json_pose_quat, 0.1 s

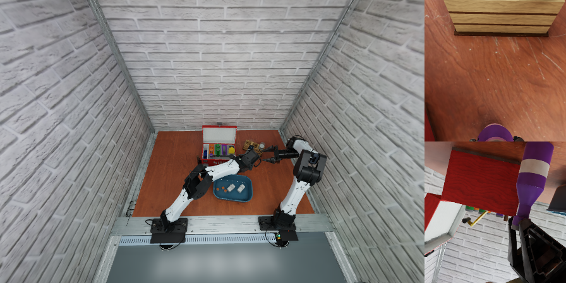R 370 -287 149, 17 91 -37, -97 9 -22, 59. L 357 -178 107, 63 -33 -71, -47 -89 0, 23. Camera -124 69 906, 63 -1 -77, -2 -100 0
{"right": {"position": [0.370, -0.287, 0.149], "rotation": [0.473, -0.601, 0.569, 0.303], "gripper": 0.059}, "left": {"position": [0.357, -0.178, 0.107], "rotation": [0.092, 0.897, -0.221, 0.372], "gripper": 0.023}}

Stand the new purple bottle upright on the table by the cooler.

{"right": {"gripper": 0.060}, "left": {"position": [0.357, -0.177, 0.107], "rotation": [0.091, 0.897, -0.221, 0.371], "gripper": 0.000}}
